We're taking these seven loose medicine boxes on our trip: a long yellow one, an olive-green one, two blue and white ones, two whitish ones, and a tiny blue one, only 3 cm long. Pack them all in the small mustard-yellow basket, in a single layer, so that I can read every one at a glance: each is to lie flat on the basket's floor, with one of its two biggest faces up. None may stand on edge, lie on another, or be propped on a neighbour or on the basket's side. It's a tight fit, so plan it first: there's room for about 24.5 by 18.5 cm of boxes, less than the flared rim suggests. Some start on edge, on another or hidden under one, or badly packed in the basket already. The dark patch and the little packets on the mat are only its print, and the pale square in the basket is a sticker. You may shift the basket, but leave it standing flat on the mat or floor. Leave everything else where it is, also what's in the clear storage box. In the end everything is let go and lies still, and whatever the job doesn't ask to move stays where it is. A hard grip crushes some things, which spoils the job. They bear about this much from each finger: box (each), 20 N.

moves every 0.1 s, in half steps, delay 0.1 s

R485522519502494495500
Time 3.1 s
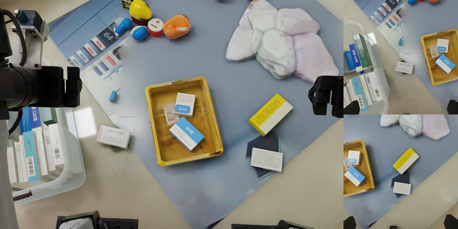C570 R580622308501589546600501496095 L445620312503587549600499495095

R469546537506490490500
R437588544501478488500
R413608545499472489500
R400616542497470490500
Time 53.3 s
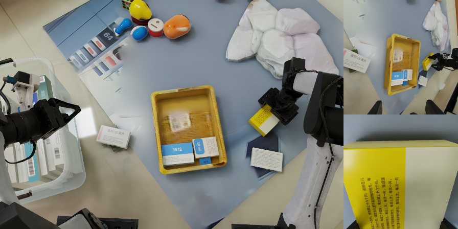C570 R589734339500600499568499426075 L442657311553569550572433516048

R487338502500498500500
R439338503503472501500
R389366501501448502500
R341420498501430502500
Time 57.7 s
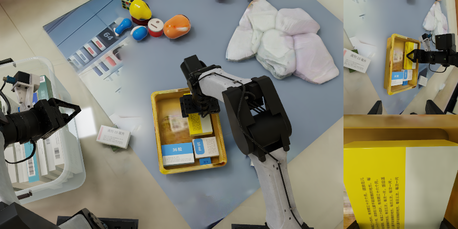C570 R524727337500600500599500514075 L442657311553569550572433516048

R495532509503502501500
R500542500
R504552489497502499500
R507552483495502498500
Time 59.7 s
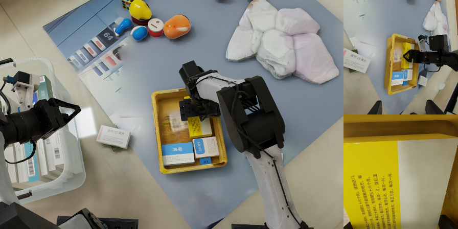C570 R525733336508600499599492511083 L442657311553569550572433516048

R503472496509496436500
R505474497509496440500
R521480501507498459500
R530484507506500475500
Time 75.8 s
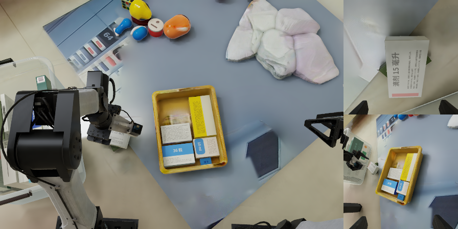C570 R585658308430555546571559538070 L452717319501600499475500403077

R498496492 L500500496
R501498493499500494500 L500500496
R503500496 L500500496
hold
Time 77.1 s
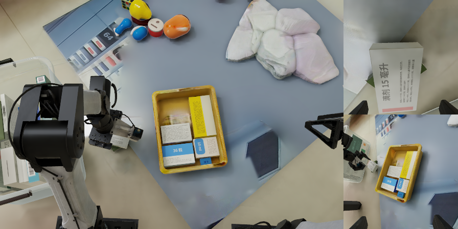C570 R584657307431557545573557538070 L452725316502600493475494403077

L507530523509498496500
L507530514505500496500
L507530505
L507518510505498496495
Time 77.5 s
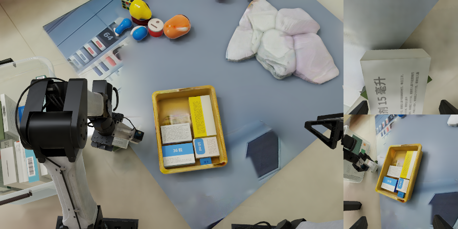C570 R584657306431557545572557538070 L452730315502600493475493403077

L507506514506498495495
L507500514505498496495
L508500512505500496495
L508500512505500496495
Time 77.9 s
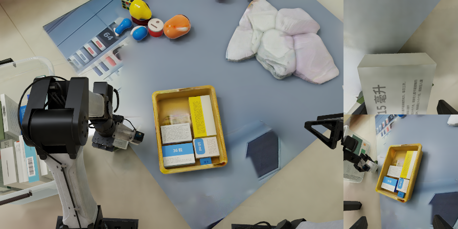C570 R584657306431557545572558538070 L452731316502600493475494403071

L506500513505498496495
L505500511505498496495
L504500509504500498495
L504500507504500498495
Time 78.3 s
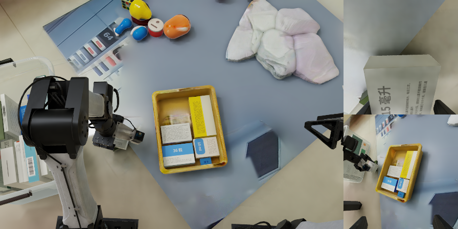C570 R584657306431557545572558538070 L453731316503600494475495403064

L501500506502500499495
L500500504500500500495
L501500502500500500495
L500500500500500500495
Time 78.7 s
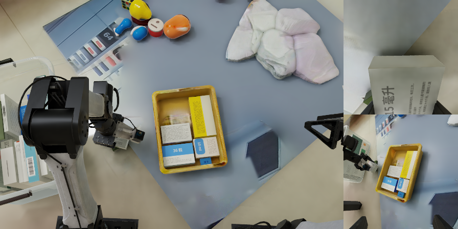C570 R584657306431557545572558538070 L453731317504600495475496403058

L499500498500500500495
L499498498500500500495
L500500500500500500508
hold
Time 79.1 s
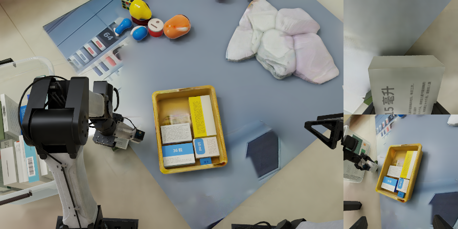C570 R584657306431557545572558538070 L453731317504600495475496403056

L499470516507498501500
L500442531514498502500
L509394518507494501500
L519352502498490501500
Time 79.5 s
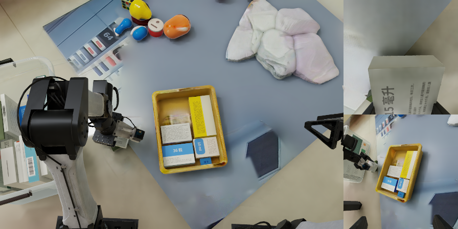C570 R584657306431557545572558538070 L453729318504600497475498403056

L564368504489476501500
L606406508485464501500
L639456515483458502500
L645484518483456502500
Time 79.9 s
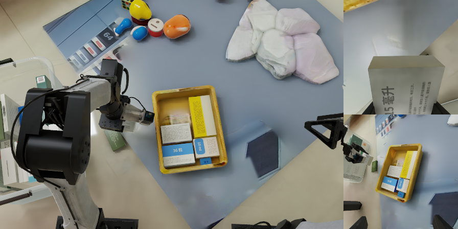C570 R584657306431557545572558538070 L465710325504600500482501402056

L637500526486452503500
L633504535489452505500
L634504546497454504500
L635506557503458501500
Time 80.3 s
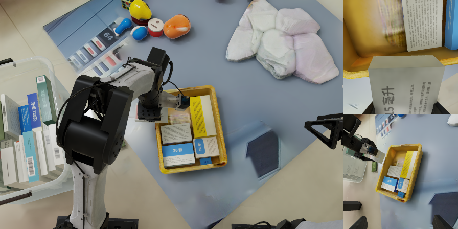C570 R584657306431557545572558538070 L490710333504600497498498400056

L594528543503470501500
L552548530503482501500
L512558507499490503500
L497558508501492502500
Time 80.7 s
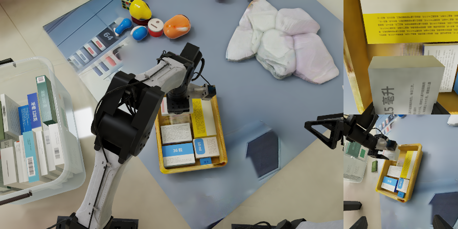C570 R584657306431557545572558538070 L506715340505600499508499400056

L497552508503496501500
L495552504503496501500
L494538501
L494524501
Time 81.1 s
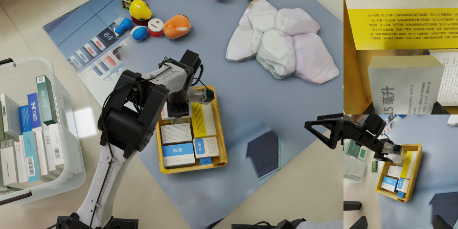C570 R584657306431557545572558538070 L506723339505600498509498400056

L495510503
L496504506
L495504504
L495504503
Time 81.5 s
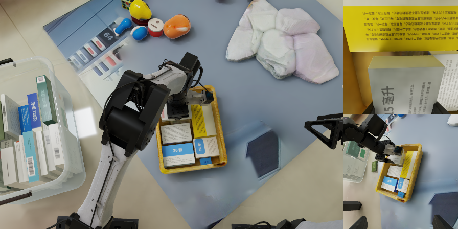C570 R584657306431557545572558538070 L506725339505600499510498400056

L494504501
L494504501
L495502503
L495502503
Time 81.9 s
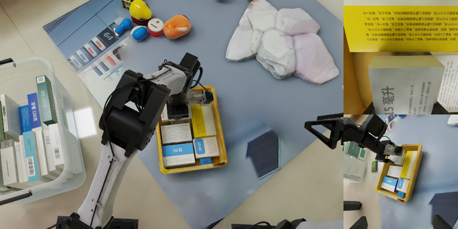C570 R584657306431557545572558538070 L506725339505600499510498401056

L495502503
L496500502
hold
hold
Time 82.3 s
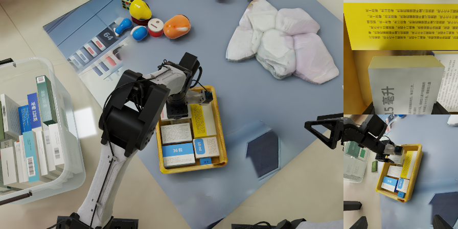C570 R584657306431557545572558538070 L505725340505600499511499401056

hold
L494500501500500504500
L490500503501500511500
L493500504502500508500
L498496505
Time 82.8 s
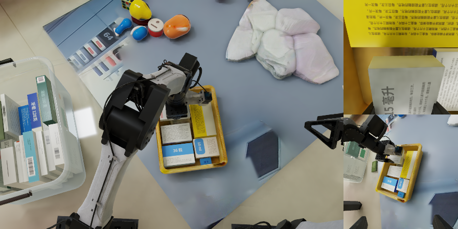C570 R584657306431557545572558538070 L504726340502600500511499401056

L504502505
L507508505
L507516505
L508518507
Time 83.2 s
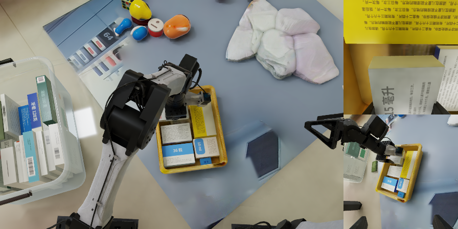C570 R584657306431557545572558538070 L503728339500600499511499401056

L510518511
L510518511
L512512507505502496500
L514504502505500496500
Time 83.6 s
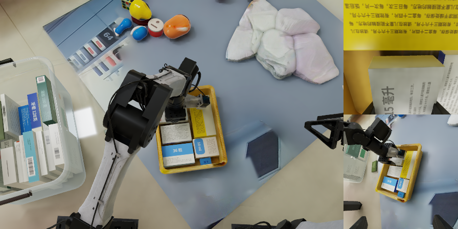C570 R584657306431557545572558538070 L503732339499600498511498401056

L517498489506500495500
L517496472
L516492459
L516492446
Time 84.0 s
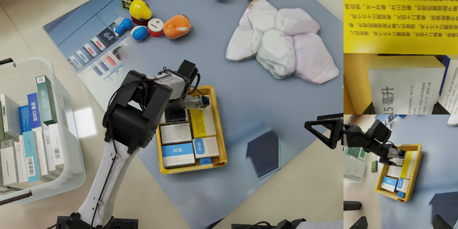C570 R584657306431557545572558538070 L503733339501600502513502401057

L516492446494504501500
L515490453494504501500
L512490465493504499500
L511490468493504499500
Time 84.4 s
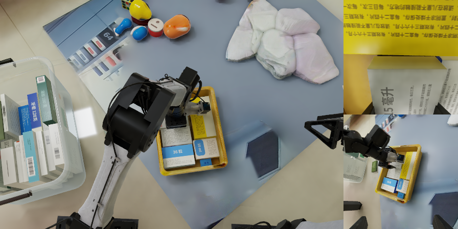C570 R584657306431557545572558538070 L503733334500600503513503401057

L510492475493504499500
L509494478493504499500
L509498482493504499500
L509504487493504499500
L509502487493504499500
L509502487493504499500
L509502487495504498500
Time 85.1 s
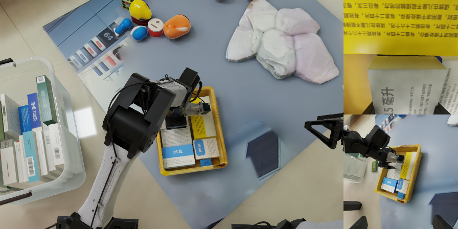C570 R584657306431557545572558538070 L503733334500600503513502401057

L509502487495504498500
L509502487495504498500
L509502487495504498500
L509502487495504498500
L508502489
L505502493
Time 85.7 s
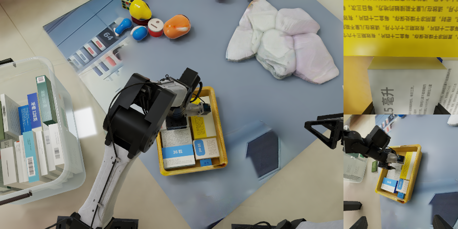C570 R584657306431557545572558538070 L504733333500600501512501401057

L503502496
hold
hold
L504500503502500499514
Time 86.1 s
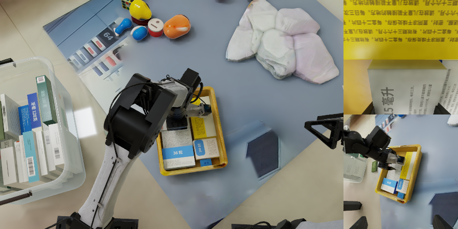C570 R584657306431557545572558538070 L504734332501600500512500401057

L505500506504500498507
L508468512505500497500
L509438518507500496500
L488388508504498500500
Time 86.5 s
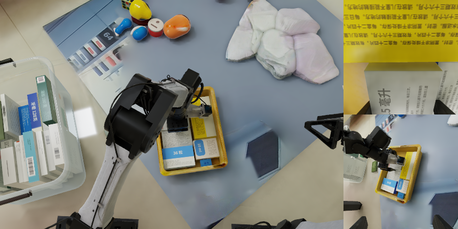C570 R584657306431557545572558538070 L505734331501600499511499401064

L469338500503498501500
L422342500510486497500
L378378497513476496500
L331436487510466497518
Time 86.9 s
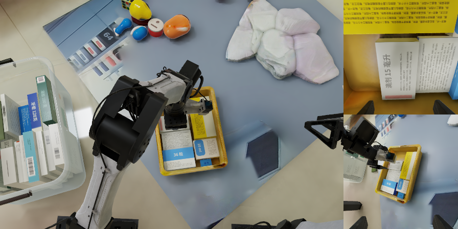C570 R584657306431557545572558538070 L501717328502600498512498401064

L316472483509464500518
L327478491515468499519
L335472505521470498509
L358492525529476499510
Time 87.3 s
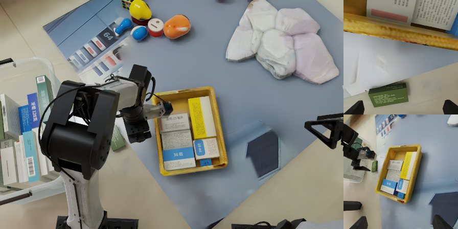C570 R584657306431557545572558538070 L471715319502600492533492406087

L376516534531478500505
L424544517519488502500
L461558501508494503500
L487544504
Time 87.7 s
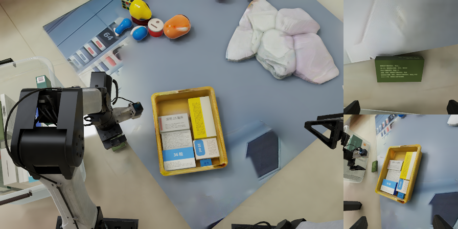C570 R584657306431557545572558538070 L453719317503600497545496411094

L490520507506500504500
L491496522512500503500
L490490525512500503500
L490490520512498503500
